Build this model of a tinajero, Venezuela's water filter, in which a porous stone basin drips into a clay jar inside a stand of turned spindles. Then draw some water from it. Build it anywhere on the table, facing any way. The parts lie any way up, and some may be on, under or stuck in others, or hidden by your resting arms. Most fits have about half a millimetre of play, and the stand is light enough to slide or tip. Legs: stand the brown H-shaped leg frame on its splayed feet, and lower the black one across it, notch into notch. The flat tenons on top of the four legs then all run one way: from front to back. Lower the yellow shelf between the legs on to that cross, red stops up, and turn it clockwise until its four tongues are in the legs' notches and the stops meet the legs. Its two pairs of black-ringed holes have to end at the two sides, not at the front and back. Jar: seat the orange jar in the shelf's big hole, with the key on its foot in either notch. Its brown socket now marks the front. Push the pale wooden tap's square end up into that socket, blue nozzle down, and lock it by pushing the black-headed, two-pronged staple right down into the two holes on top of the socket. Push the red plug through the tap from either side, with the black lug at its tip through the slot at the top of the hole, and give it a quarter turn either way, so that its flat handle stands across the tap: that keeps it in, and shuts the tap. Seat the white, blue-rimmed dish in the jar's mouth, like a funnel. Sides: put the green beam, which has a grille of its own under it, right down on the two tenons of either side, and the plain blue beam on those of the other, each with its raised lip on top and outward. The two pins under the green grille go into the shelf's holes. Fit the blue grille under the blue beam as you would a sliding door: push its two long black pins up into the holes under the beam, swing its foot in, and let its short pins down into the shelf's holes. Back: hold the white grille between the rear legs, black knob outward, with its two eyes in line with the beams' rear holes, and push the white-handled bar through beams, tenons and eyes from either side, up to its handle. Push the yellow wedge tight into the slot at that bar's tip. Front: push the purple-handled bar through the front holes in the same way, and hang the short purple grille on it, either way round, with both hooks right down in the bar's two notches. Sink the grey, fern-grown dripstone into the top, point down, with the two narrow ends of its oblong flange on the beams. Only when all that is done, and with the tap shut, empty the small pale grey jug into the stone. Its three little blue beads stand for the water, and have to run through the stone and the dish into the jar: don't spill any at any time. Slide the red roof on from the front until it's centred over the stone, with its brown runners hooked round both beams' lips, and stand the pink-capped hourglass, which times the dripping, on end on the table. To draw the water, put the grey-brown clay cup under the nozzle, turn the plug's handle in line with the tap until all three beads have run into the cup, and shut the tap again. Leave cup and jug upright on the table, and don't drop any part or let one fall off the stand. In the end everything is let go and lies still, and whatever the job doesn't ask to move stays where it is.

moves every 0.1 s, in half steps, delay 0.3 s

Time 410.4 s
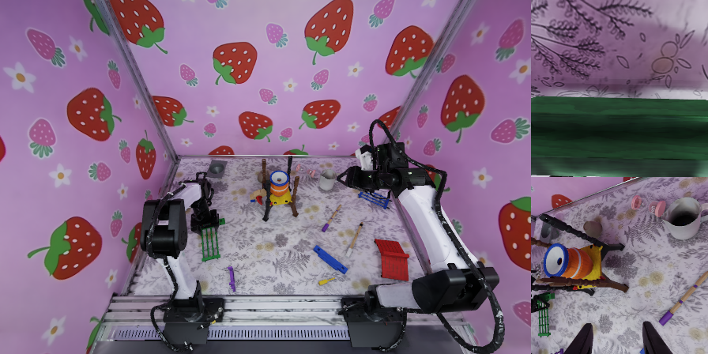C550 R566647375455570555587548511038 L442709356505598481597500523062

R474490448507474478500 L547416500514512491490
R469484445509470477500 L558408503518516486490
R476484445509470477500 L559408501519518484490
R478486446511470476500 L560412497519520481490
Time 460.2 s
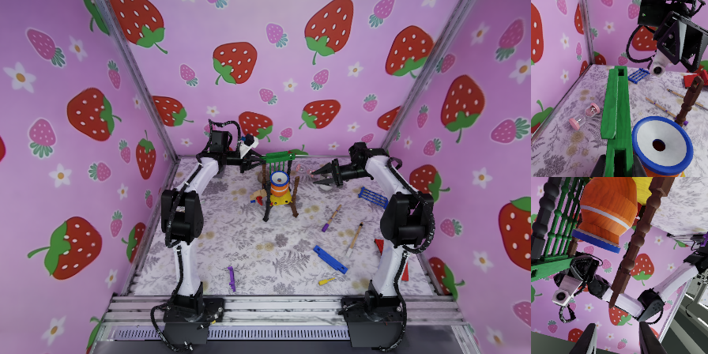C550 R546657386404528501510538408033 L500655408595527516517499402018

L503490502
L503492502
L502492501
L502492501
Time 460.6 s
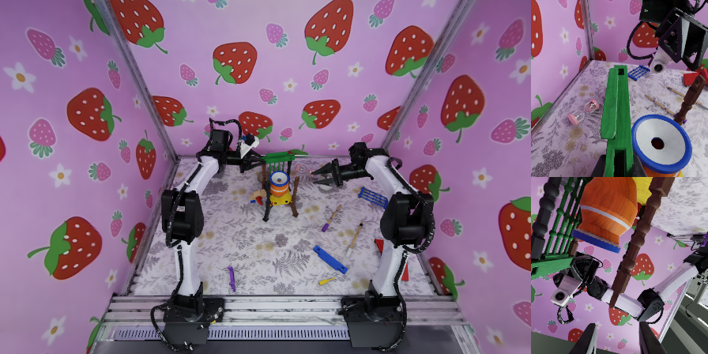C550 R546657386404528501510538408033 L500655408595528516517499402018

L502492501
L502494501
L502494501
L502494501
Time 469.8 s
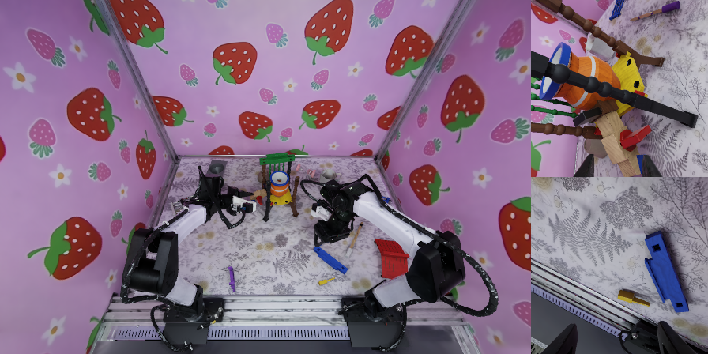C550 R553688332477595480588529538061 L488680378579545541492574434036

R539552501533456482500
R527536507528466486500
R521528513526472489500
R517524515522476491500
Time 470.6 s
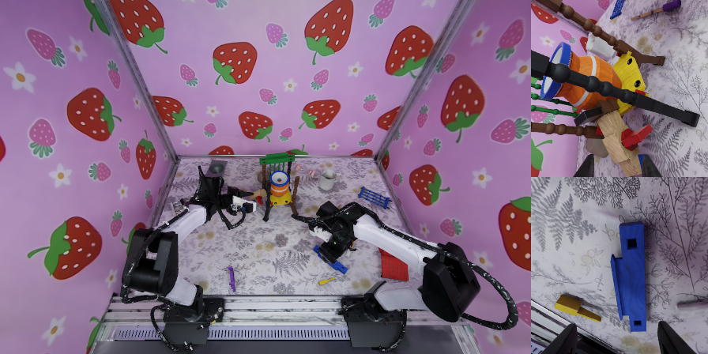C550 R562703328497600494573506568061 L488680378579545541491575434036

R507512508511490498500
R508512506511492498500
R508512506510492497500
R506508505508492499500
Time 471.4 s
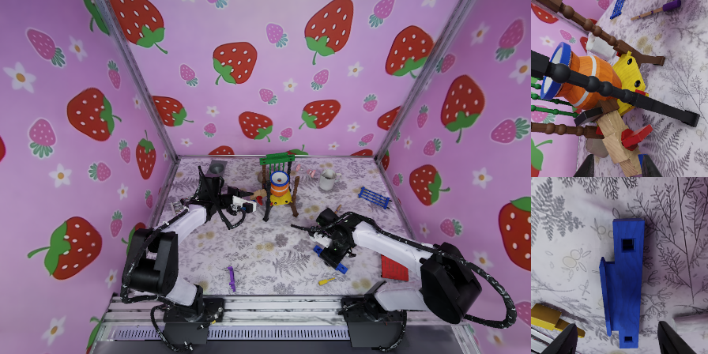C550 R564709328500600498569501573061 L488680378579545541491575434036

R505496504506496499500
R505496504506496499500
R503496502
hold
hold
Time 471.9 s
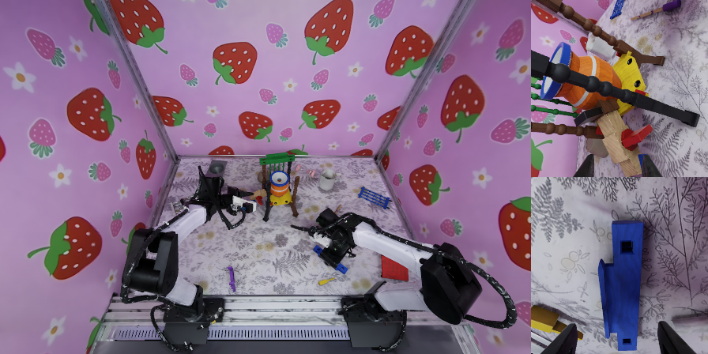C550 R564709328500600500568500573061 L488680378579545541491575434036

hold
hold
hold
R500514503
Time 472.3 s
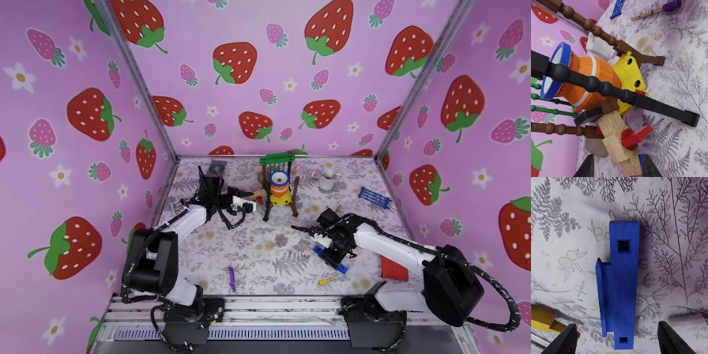C550 R564708329500600501567499574061 L488680378579545541491575434036

R502528504498500499500
R501538506
R500538507
R498534506
R497524508
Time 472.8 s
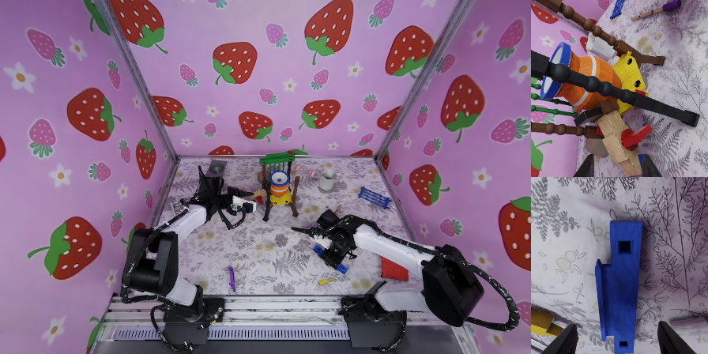C550 R564711328500600501567499575061 L488680378579545541491575434036

R498522506
R499522504
R500524503
R503524502
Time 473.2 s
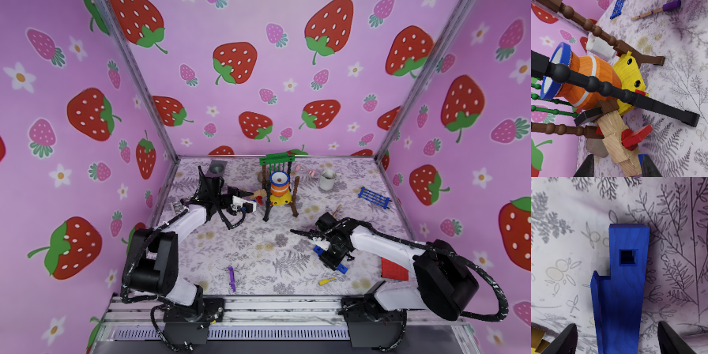C550 R564715329500600502566499575061 L488680378579545541491575434036

R502522504
R500518503
R500512503
R502508501
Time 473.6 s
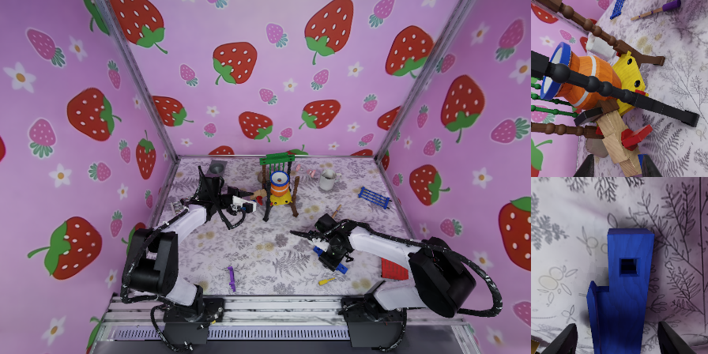C550 R564718329500600502566499575061 L488680378579545541491575434036

R503508500
R504508498
R504508498
R504506498
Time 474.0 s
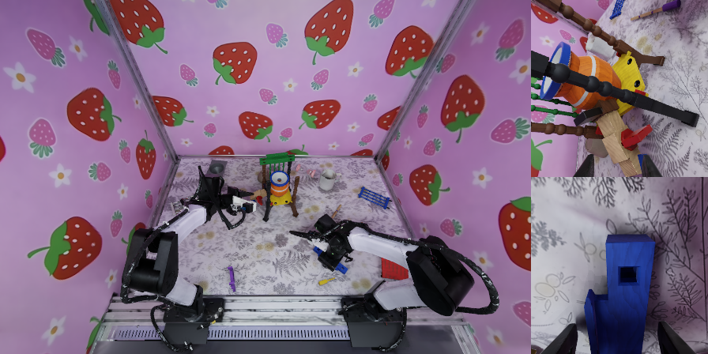C550 R564718329500600502566499575061 L488680378579545541491575434036

R503504500
hold
R500500500497502500460
R500500500499502502460
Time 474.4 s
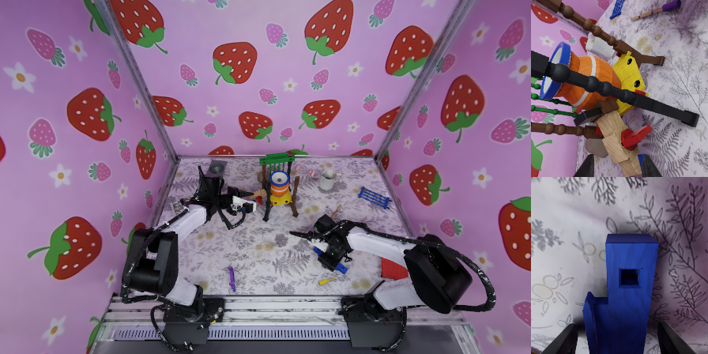C550 R564719329500600501566499575061 L488680378579545541491575434036

R500498500499502502460
R500498500500500500467
R500498500500500500467
R500498500500500500467
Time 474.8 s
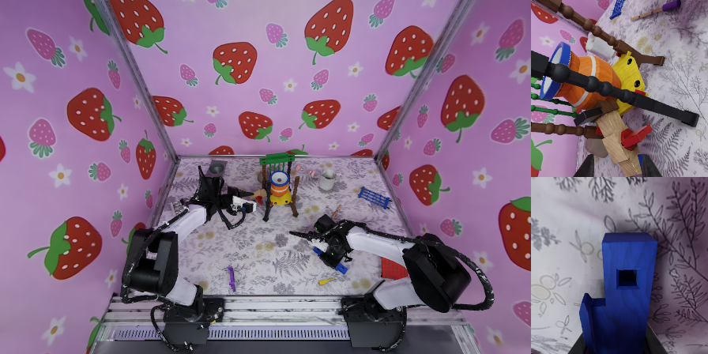C550 R564719329501600501567499575034 L488680378579545541491575434036

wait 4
R500482500
R500466500
R501444506
R495426516505502504490
R484414535512510507490
R477408548516518509490
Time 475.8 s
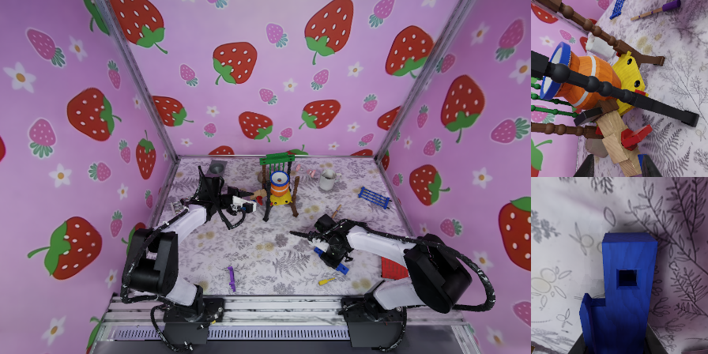C550 R565717329502600499567499574034 L488680378579545541491575434036

R464404556522526514490
R456402560527534517490
R452404559529540521490
R449406559529542524490
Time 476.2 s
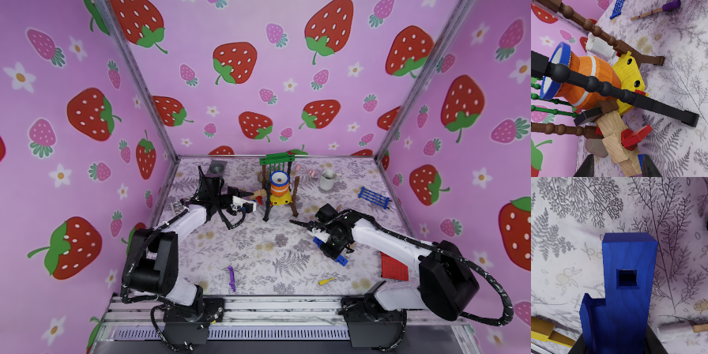C550 R560703336496600507571498571034 L488680378579545541491575434036

R445408558530542527490
R445408558531542528490
R443408557533542532490
R442408559534544535490
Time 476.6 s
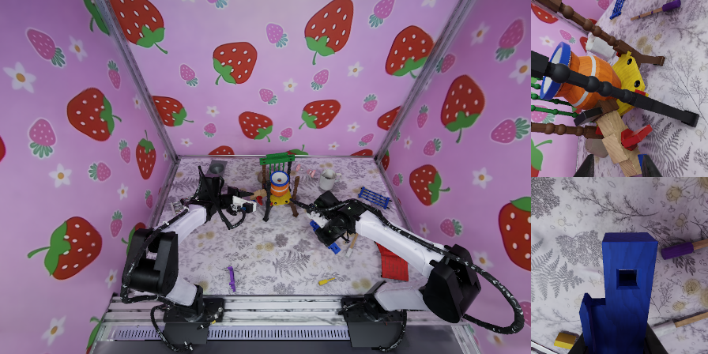C550 R554691344489597520582497557034 L488680378579545541491575434036

R441406561536544539490
R438400564536544542490
R437398563537542544490
R436396560537542547490
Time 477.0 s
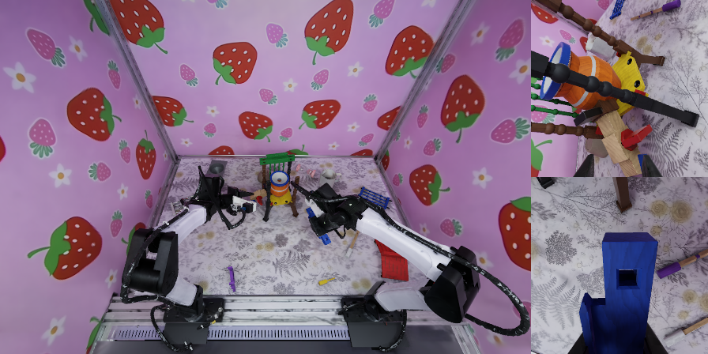C550 R546681350483593534591502541034 L488680378579545541491575434036

R437398558536540549490
R438396557535540550490
R438394557535540553490
R440392555534540555490
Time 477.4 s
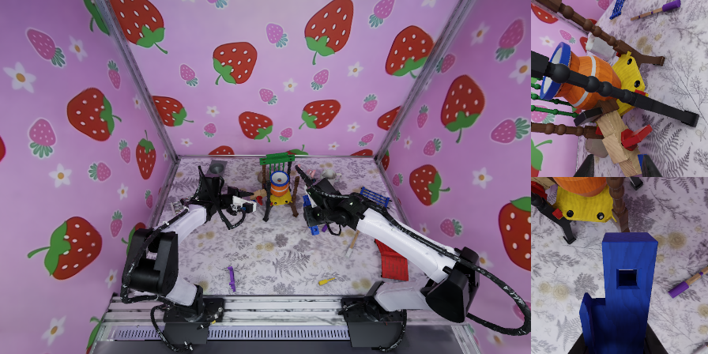C550 R538671356476584548596513525034 L488680378579545541491575434036

R441396553533538557490
R442396552532538558490
R443398550531536560490
R443400547529536561490
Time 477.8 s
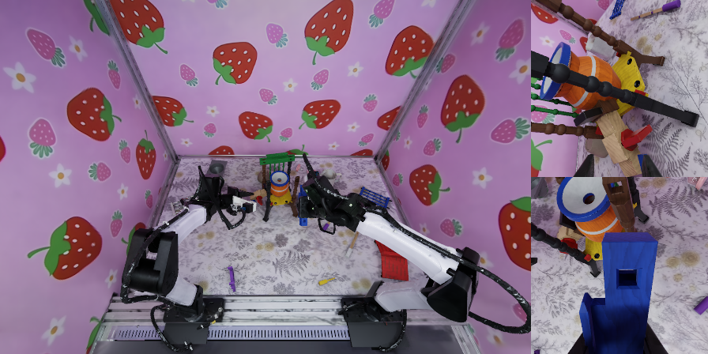C550 R531661361470573561595529512034 L488680378579545541491575434036

R444402546529534561490
R447402545528534563490
R449404542529534566490
R454404538529534566490
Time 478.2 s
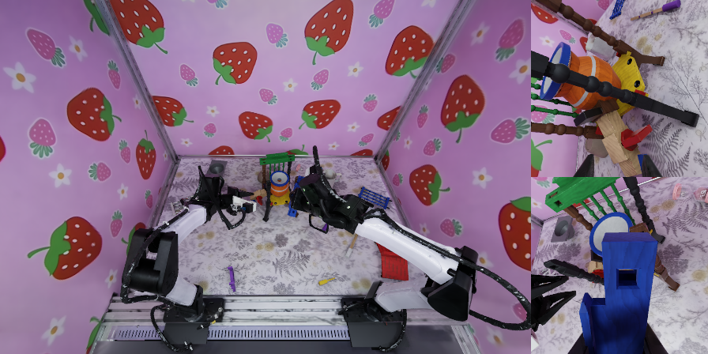C550 R525654365466561572588548501034 L488680378579545541491575434036

R457408535527532567490
R462418534526532566490
R467430531523530567490
R471442529521530565490
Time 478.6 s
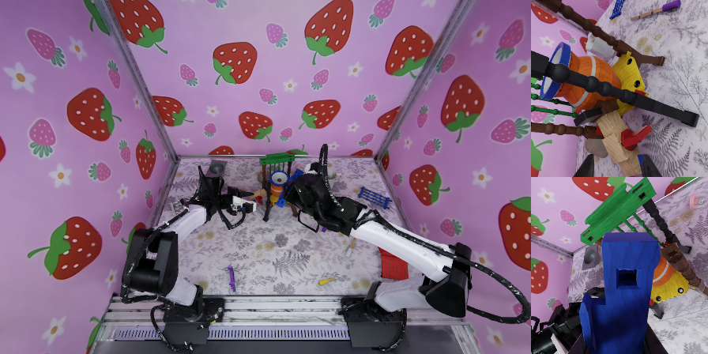C550 R519645369463545581574567495034 L488680378579545541491575434036

R477450525521528565490
R478452523520528567490
R483458523520528567490
R488462523520528567490
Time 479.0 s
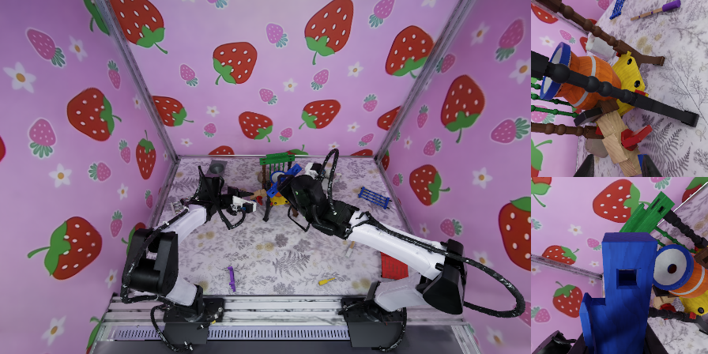C550 R514641373465531588555583493034 L488680378579545541491575434036

R500476527520530567490
R509486529520530567490
R515492531519526561490
R517492530518520553490
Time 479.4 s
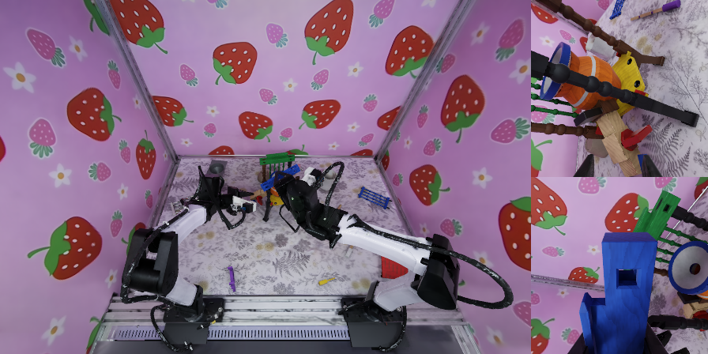C550 R513641376471518594533594492034 L488680378579545541491575434036

R517486527517516545490
R518482523516514539490
R515482521515510531490
R513486517512508524490
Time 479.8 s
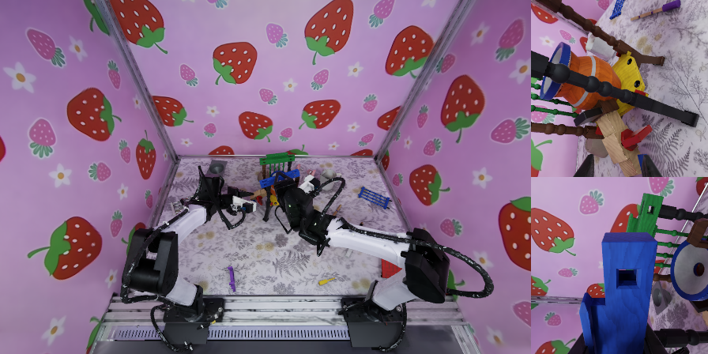C550 R514646380477509597514599494034 L488680378579545541491575434036

R511488516510506520490
R509490514510504517490
R509494514508504516490
R506496512508502513490
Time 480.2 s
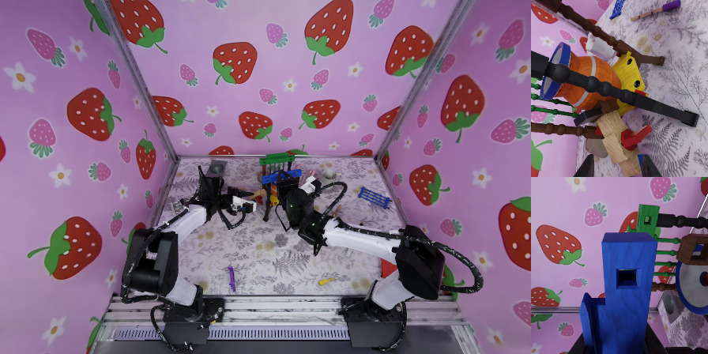C550 R515646383480505598507600496034 L488680378579545541491575434036

R501492508506502512490
R499488504506500512490
R499486502506500512490
R499486502506500512490
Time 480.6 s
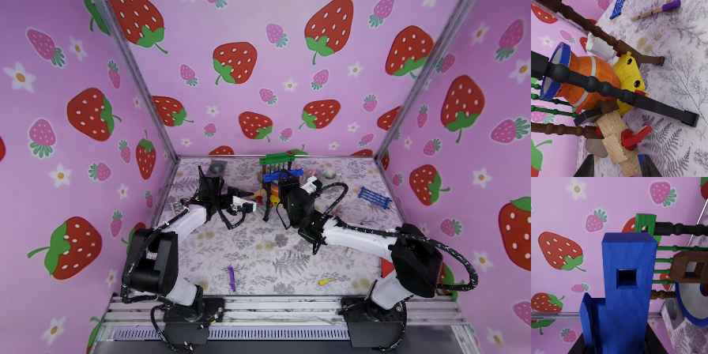C550 R517647385482504598505600497034 L488680378579545541491575434036

R499484502507500510490
R499488502506500509490
R499492502505500506490
hold
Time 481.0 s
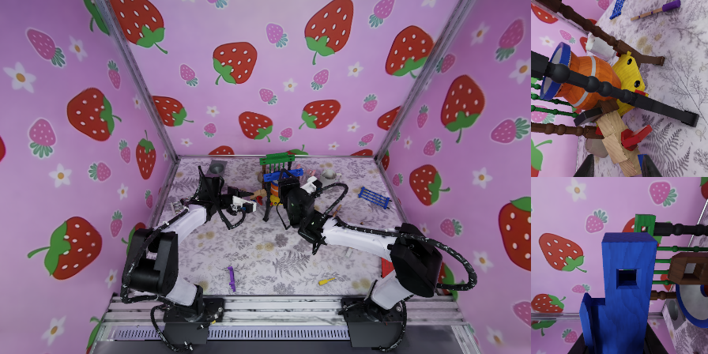C550 R517647385482503598503600498034 L488680378579545541491575434036

hold
hold
hold
hold
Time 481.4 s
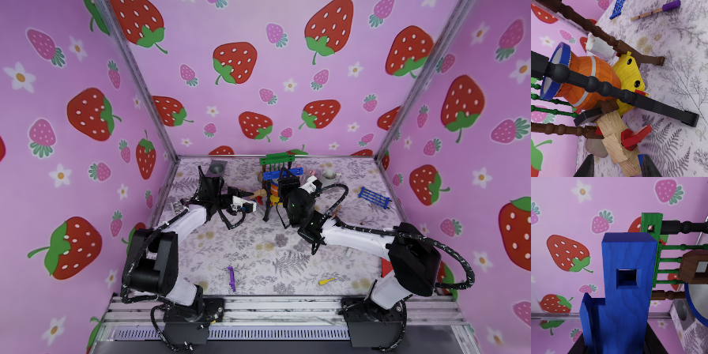C550 R517646385482500598500600500034 L488680378579545541491575434036

hold
R501506498
R501512498497500500490
R503514500
R503514500496502502490
R503508500
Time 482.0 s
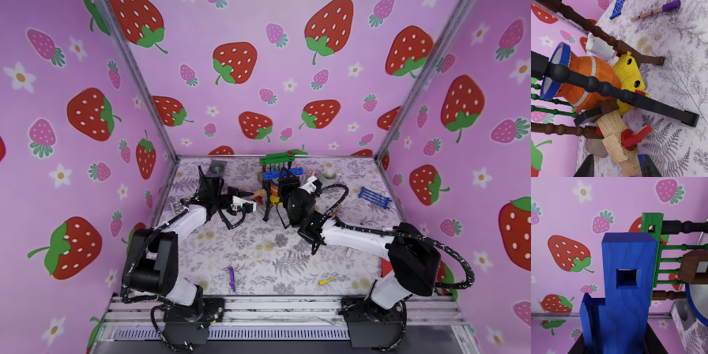C550 R517646385482500598500600500034 L488680378579545541491575434036

R500504500
hold
R500504500
hold
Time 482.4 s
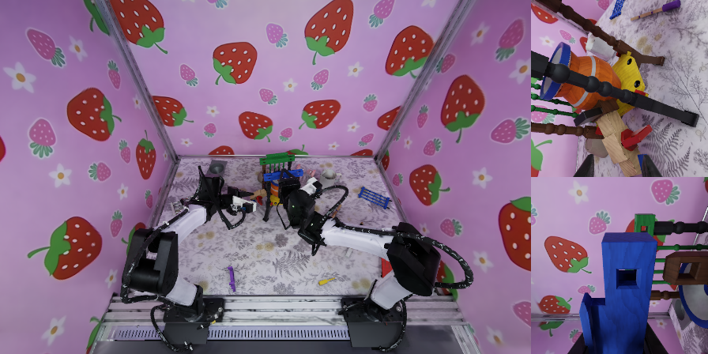C550 R517647385482501598499600499034 L488680378579545541491575434036

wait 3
R498506496
R496508495500500497490
R496506495
R500506497
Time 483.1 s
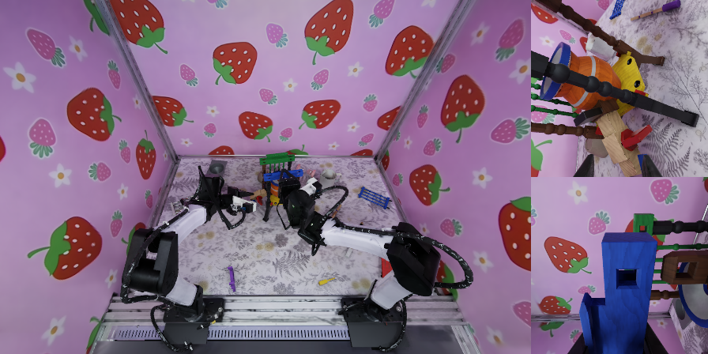C550 R517648385482501598498600499034 L488680378579545541491575434036

hold
hold
hold
hold
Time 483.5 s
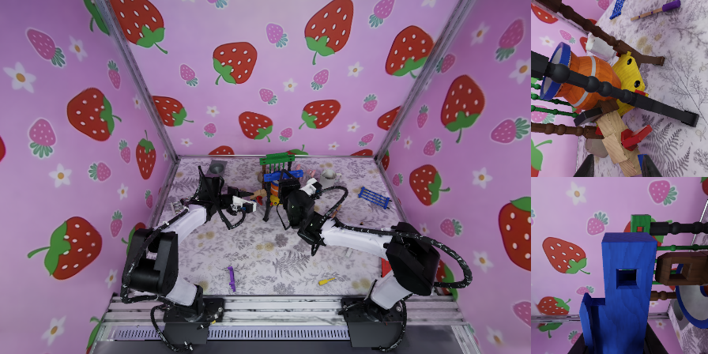C550 R517649385483502598499600498034 L488680378579545541491575434036

hold
hold
R498496499
R498496499
R498500499
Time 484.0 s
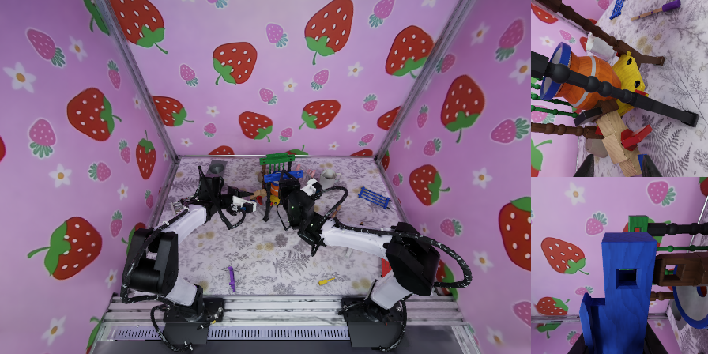C550 R517649385483502599499600498034 L488680378579545541491575434036

R497504500
R497510500
R498512499
R498514499
R498510499
R498508499
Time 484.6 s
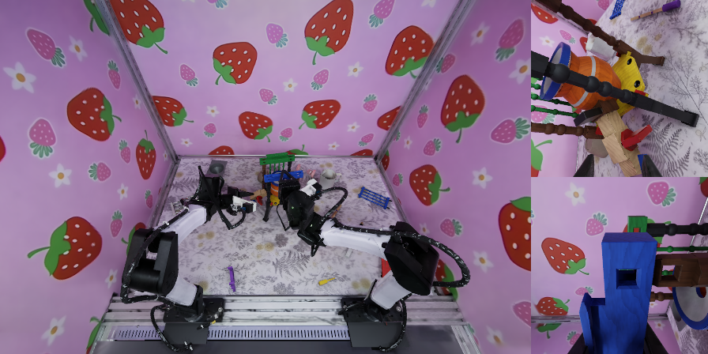C550 R517650385483502599500600498034 L488680378579545541491575434036

R498508499
R498508499
R498508499
R498508499
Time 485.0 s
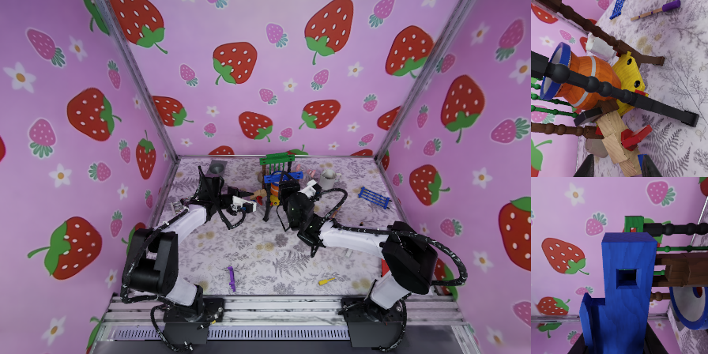C550 R517651385483500599498600499034 L488680378579545541491575434036

R498508499
R498506499
R500506500
hold
hold
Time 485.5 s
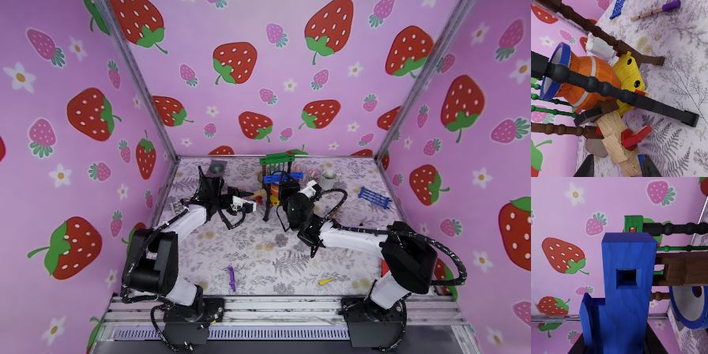C550 R517651385483501599499600499034 L488680378579545541491575434036

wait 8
R500508500
R500512500
R497516500
R499516502
R499510502
R500506500503500502490
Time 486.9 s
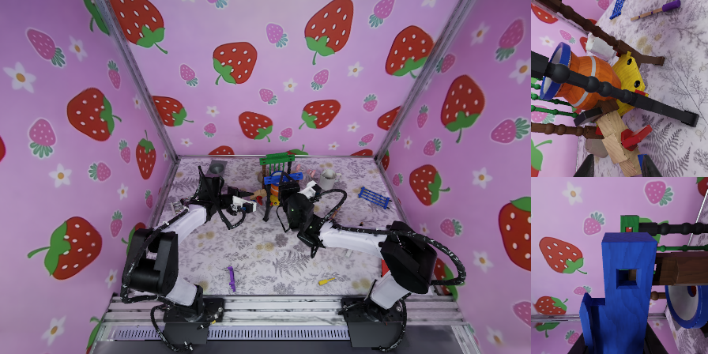C550 R517654385483502598500600498034 L488680378579545541491575434036

R500504500
hold
hold
hold
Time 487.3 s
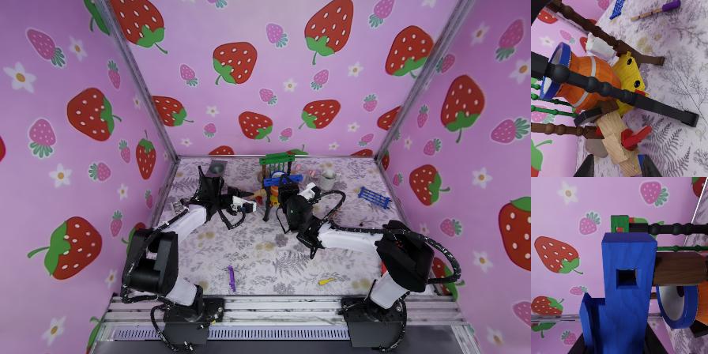C550 R517655385483502598500600498034 L488680378579545541491575434036

R499504502
hold
hold
hold
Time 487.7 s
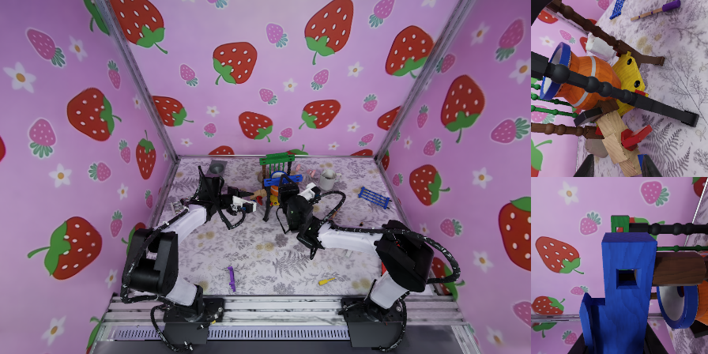C550 R517655385483501598500600499034 L488680378579545541491575434036

hold
hold
hold
hold
